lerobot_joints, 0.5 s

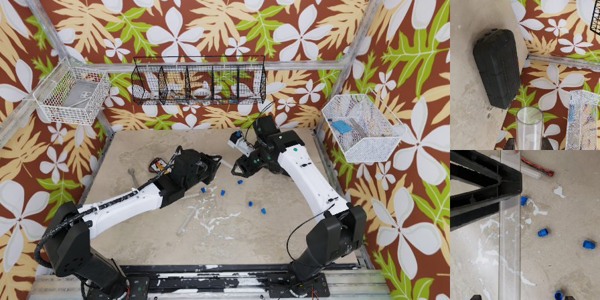R joints 19 91 93 -66 -26 -19, 323 -114 243, 22 54 -81, 73 -64 -23, 53. L joints -45 91 67 4 -7 -92, 364 -42 239, 73 -58 -36, 28 -23 93, 14. Camera -124 -64 874, 65 0 -76, -2 -100 -1
{"right_j1.pos": 19.4, "right_j2.pos": 90.5, "right_j3.pos": 93.2, "right_j4.pos": -66.2, "right_j5.pos": -25.7, "right_j6.pos": -19.5, "right_grip.pos": 57, "left_j1.pos": -45.2, "left_j2.pos": 91.4, "left_j3.pos": 66.6, "left_j4.pos": 4.2, "left_j5.pos": -7.0, "left_j6.pos": -91.9, "left_grip.pos": 15}

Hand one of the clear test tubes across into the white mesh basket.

{"right_j1.pos": 20.8, "right_j2.pos": 90.0, "right_j3.pos": 92.7, "right_j4.pos": -66.7, "right_j5.pos": -25.9, "right_j6.pos": -18.3, "right_grip.pos": 57, "left_j1.pos": -45.2, "left_j2.pos": 91.3, "left_j3.pos": 66.6, "left_j4.pos": 4.2, "left_j5.pos": -7.0, "left_j6.pos": -91.8, "left_grip.pos": 0}
